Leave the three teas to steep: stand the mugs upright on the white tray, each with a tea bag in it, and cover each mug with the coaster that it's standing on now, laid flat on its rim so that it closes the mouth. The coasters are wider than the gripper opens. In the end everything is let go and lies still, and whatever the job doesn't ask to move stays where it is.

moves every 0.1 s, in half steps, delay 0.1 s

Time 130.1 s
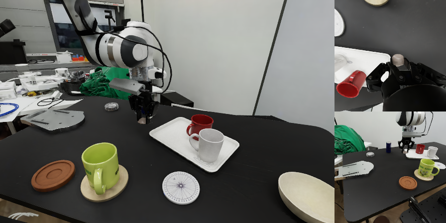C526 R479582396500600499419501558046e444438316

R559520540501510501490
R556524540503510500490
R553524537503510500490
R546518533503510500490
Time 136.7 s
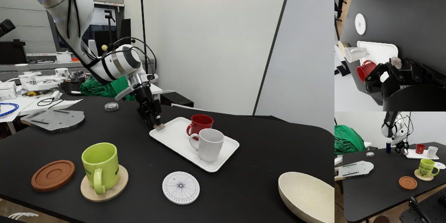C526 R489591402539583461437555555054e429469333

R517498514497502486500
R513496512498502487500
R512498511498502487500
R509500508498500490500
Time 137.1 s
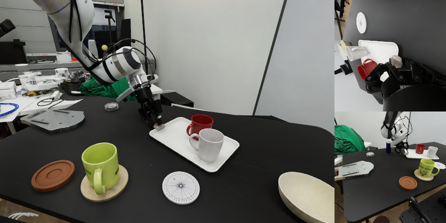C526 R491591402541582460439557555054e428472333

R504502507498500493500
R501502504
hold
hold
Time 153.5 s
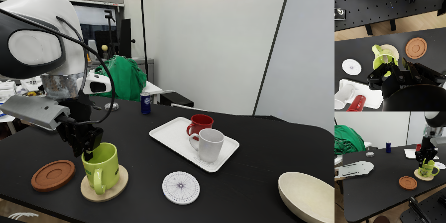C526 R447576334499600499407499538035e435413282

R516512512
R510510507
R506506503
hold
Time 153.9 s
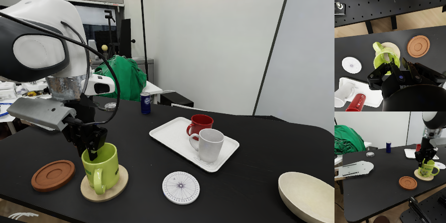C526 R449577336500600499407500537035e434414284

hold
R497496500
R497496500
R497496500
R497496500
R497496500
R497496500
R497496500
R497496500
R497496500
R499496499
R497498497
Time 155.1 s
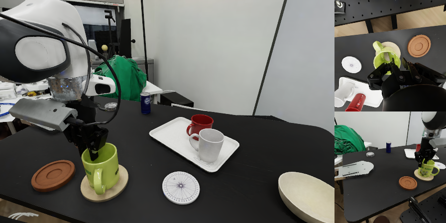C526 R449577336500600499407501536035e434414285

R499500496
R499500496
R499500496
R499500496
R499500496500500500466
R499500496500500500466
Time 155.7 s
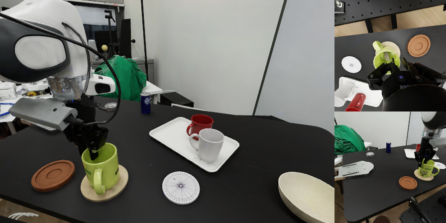C526 R449577336500600500407500537032e434414285

R499500496500500500468
R499500499500500500479
R500500500500500500488
R500500500500500500493
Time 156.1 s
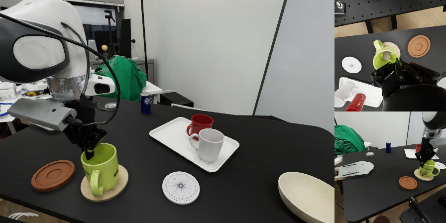C526 R449577336500600500407500537008e434414284

R499500501500500500493
R499500501500500500493
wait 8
R501472504
R504446507
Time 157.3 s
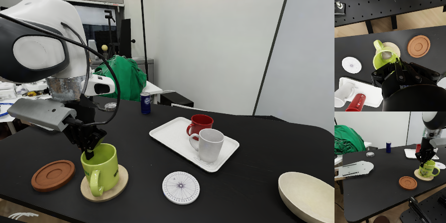C526 R449577336500600499407500536008e435414284

R522440529500498500493
R538440550
R552450567503498503493
R551468560
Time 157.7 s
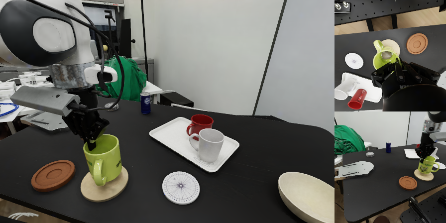C526 R451570339500600500407500536008e437412278

R558480564
R565490568
R578494578
R572500566494496497493
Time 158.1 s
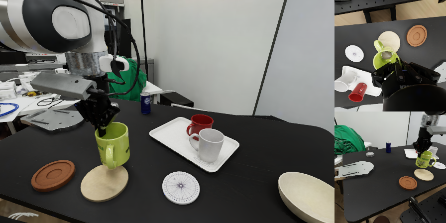C526 R456566349499600502406498535008e438412278

R576506571494496497493
R576510573494496497493
R582510582496496496493
R569512569496496496493
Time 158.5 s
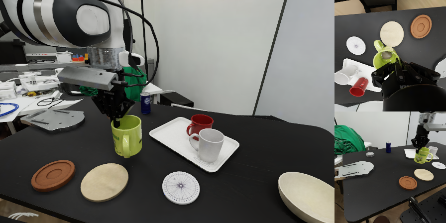C526 R464565359499600501406498534008e437414284

R571512571496496496493
R571514574496496499493
R577512582496496499493
R569512569496496499493
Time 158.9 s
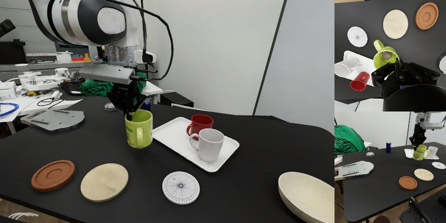C526 R472564368499600501406499533008e437417292

R572516572496496499493
R574520573496496499493
R578522580496494499493
R569524569496496499493
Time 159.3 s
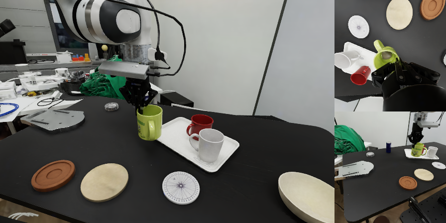C526 R478564377499600501405499532008e439421298

R569534569496496499493
R568540568496494499493
R566544567496494499493
R563542558496494499493
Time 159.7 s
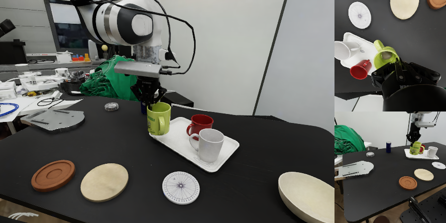C526 R485565386500600501405499531008e441426305

R552548544
R542552532
R534552522
R531548516
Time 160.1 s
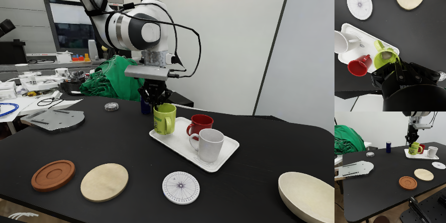C526 R490570392500600501405500530008e442432311

R529542514
R527538509
R524536507
R523536505
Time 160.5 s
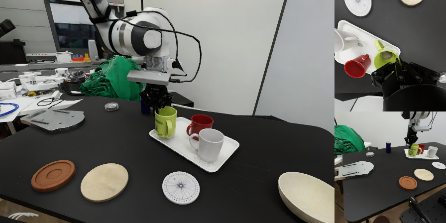C526 R490573393500600500405500530008e443435314

R524538504
R524532504
R526528505
R526522505
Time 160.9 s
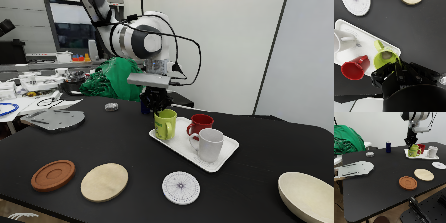C526 R490576393499600499405500530008e444436315

R526520505
R524520504
R524520504
R523518502
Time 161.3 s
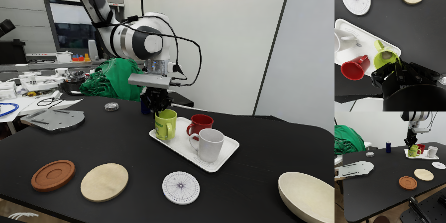C526 R491576393499600499404500529008e444437315

R517514502
R507508504
R500502503
hold
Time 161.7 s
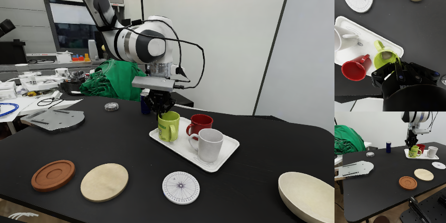C526 R494578394500600499404500529008e445438316

hold
hold
R497502500500498500523
R499502499500498500523
R499502499500498500522
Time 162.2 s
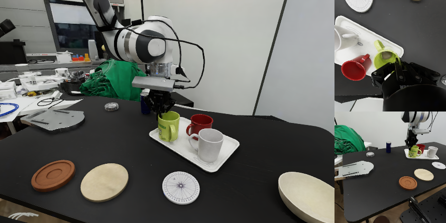C526 R494578394500600500404500529013e445438317

R499502496500500500513
R500502494
R500502494
R500502494
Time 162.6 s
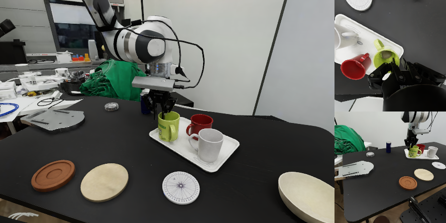C526 R493578394500600500404500528031e445438317

R499502496
R499500496
R499500496
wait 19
R500472500
R500444500
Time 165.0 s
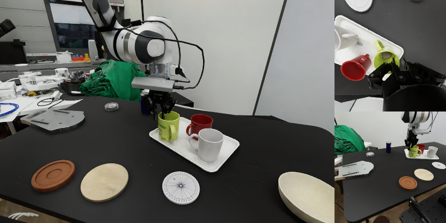C526 R493578394500600500404500528031e445438316

R477418478499494501500
R455404451497486500500
R438428426494486500500
R426456412493486499500
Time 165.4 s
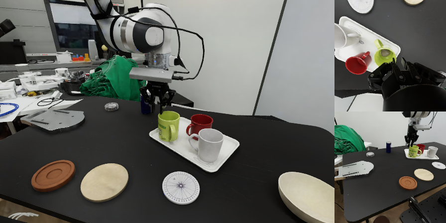C526 R489567392499600502403499525031e444431310

R423484407493488499500
R446498426496492496500
R451506433497494494500
R452510434499494496500
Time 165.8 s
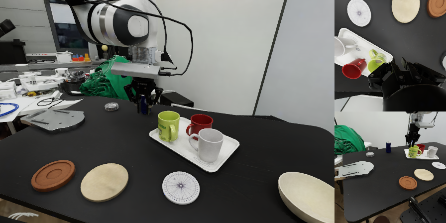C526 R479566382498600500402498520031e441424302

R446514432500496494500
R455508446500496494500
R451508444500496494500
R447508446499496496500
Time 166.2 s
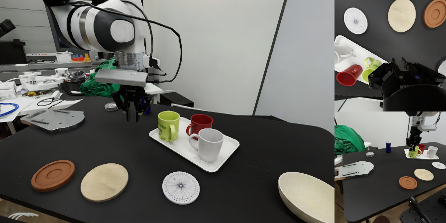C526 R470569372499600500401499516031e438421298

R439512442500496497500
R451508453
R450510452501496496500
R445510450501496496500
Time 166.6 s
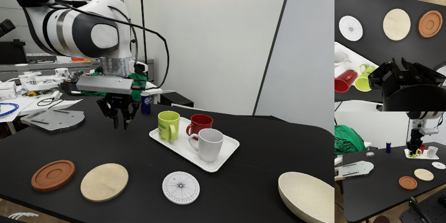C526 R463572365499600499401499514031e436419295

R437512445501496496500
R448508456
R447510454501496499500
R445512453
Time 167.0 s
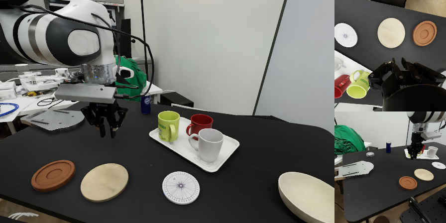C526 R454575357500600499401500510031e434418293

R440514447501498499500
R448512459
R444516460503500500500
R441520460503498500500
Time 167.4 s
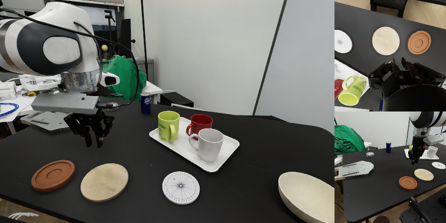C526 R445578347500600499400500507031e432417291

R437528453
R451524464501498499500
R461534471501496499500
R470540479501496499500
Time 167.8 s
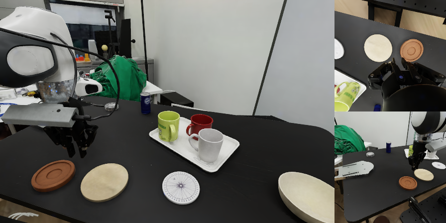C526 R437581340500600500400500505031e430417291

R474548484500494500500
R480548486
R487544493
R494540503
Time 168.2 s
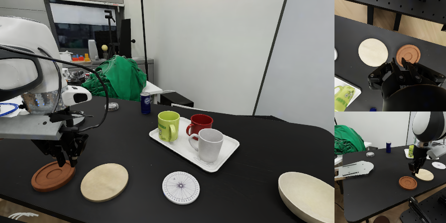C526 R432586336500600500400500502031e430420295

R499536507500498500500
R500534511
R500534514
R499534516
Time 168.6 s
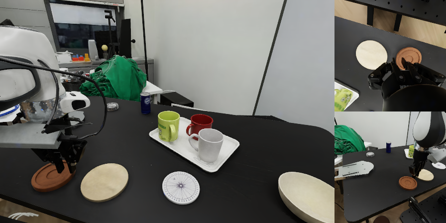C526 R432589334501600500400501501031e431422300

R498536520
R498534520
R498528520
R498522520
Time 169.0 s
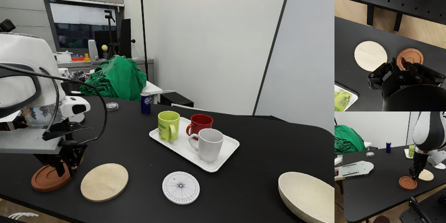C526 R432592334501600500400501501031e431424303

R498518520
R498516520
R498514520
R499514518
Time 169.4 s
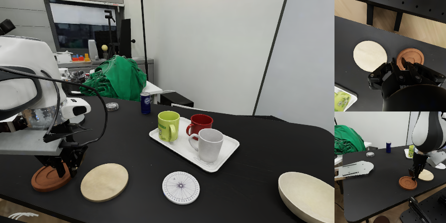C526 R432593335501600500400501501031e432425304

R499510513
R500508506
hold
hold
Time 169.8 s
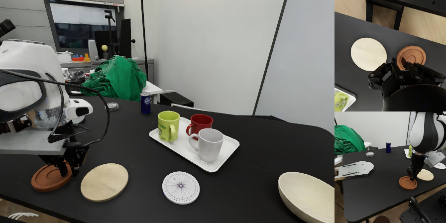C526 R432594337500600500400500501031e432427306

hold
R500500497500498500470
R500502497500498500470
R500502497500498500472
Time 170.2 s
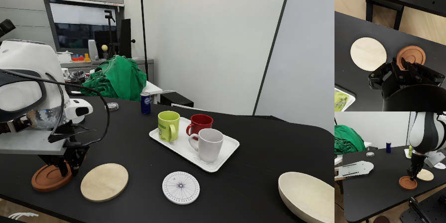C526 R431594337500600501400500500018e432427306

R506504494499500499482
R504504493497500500489
R504504493497500500490
R504504493497500500490
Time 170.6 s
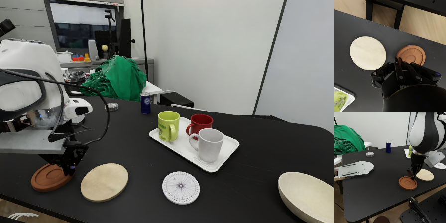C526 R431594337500600501400500500011e432426305

R504504493
R504504493
R504504493
R507478496
R510452496
R541424512
R568396530
R579394542
R576404542
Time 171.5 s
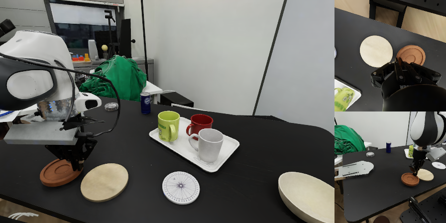C526 R440589339501600499400501500011e432423301

R569420538
R543444525
R543454527
R547458532
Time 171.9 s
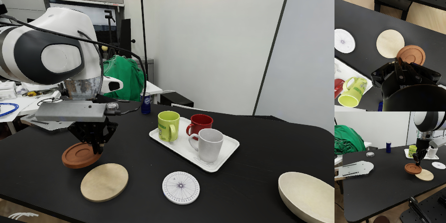C526 R453579346501600500400501500011e436418292

R562458537
R552462530
R556462531
R559462534
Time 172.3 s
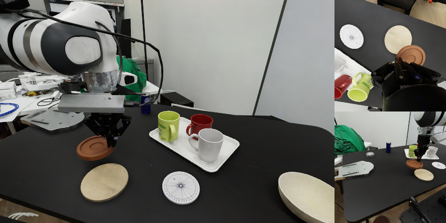C526 R462576350501600500400501500011e438417292

R567460540
R553464534
R557466536
R559470537
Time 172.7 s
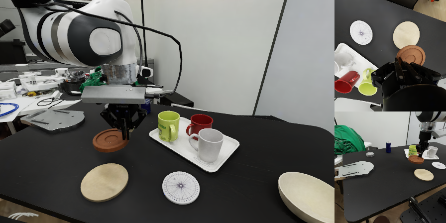C526 R471573355501600500400501500011e441417291

R569470541
R556474534
R559474537
R562474540
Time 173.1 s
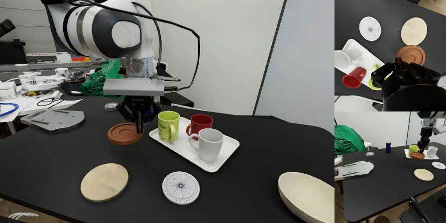C526 R482570359501600500400501501011e444418292

R570470545
R556474537
R557474538
R560474541
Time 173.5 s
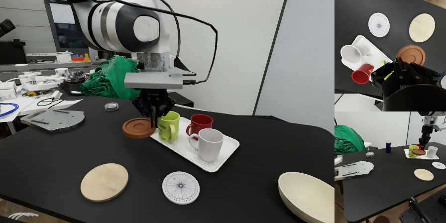C526 R492567364501600500400501500011e447420295

R569472547
R553474540
R557474541
R560474544
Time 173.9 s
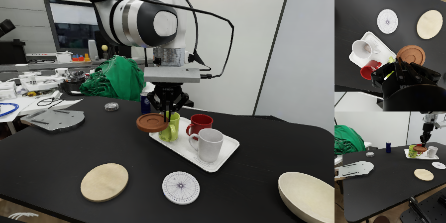C526 R503564369501600500400501500011e450423298

R569470550
R553474543
R555474544
R558474547
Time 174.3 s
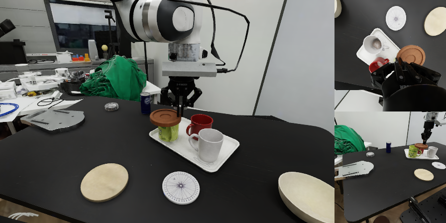C526 R514562374501600500400501500011e454426301

R566470552
R552474547
R555476550
R558478553
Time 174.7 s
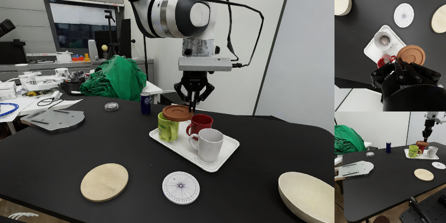C526 R523559378502600499400502500011e457429303

R566476558
R551480551
R553488554
R555496558
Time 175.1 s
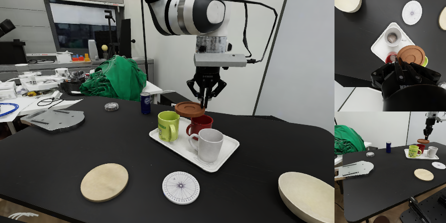C526 R534558382502600499400502500011e462434307

R562502565
R546502558503500506490
R535520556503500506490
R522534552503500506490
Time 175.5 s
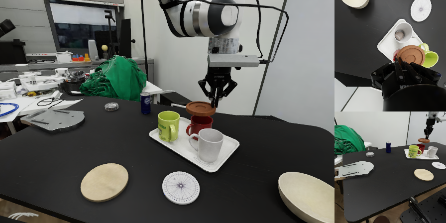C526 R545559386502600498400502500011e467441311

R515540548504500504490
R507528542506500506490
R497524538506500506490
R489516534506500506490
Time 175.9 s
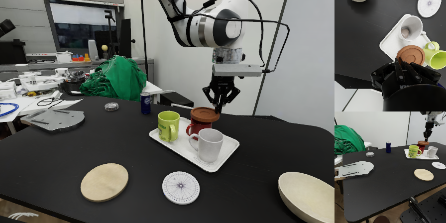C526 R549566388502600497400502500011e471448314

R486514531506500506490
R484506531507500504490
R485504530507500504490
R485502530507500504490
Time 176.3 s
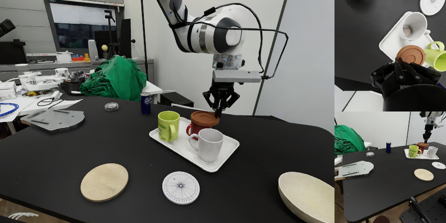C526 R549571389501600497400501500011e472452316

R485504530509500503490
R486504531507500501490
R486508529507500501490
R484508529506502503490
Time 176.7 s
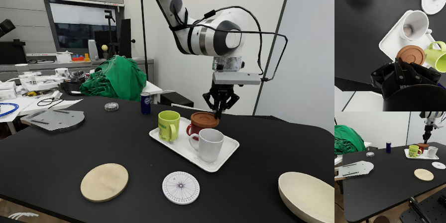C526 R550572389501600497400501500011e473452316

R484508529506502503490
R482506527506502503490
R482504527506502503490
R482504527506502503490
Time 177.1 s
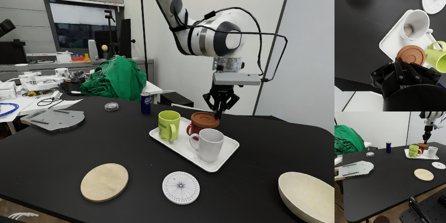C526 R550572389501600497400501500010e473453316

R482504527506502503490
R483504523506500503490
R486504517
R489504512
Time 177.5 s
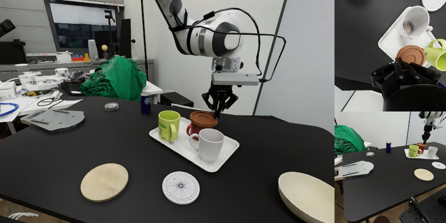C526 R549572391501600498400501500010e473453316

R490504510
R492504509
R492504509
R493504507501500501514
R493504507501500501514
